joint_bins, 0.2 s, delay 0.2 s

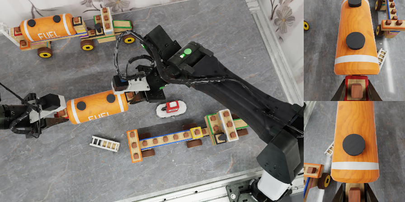R joints 30 117 100 -51 -40 -56, 351 22 156, -8 69 -72, 100 9 -3, 31. L joints 5 104 86 -74 44 95, 338 222 172, 5 -68 -73, -100 -4 -3, 31. Camera 162 7 759, 26 -6 -96, -22 -98 0

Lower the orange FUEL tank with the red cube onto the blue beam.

123 110 109 127 127 124 0 116 117 119 137 127 114 0
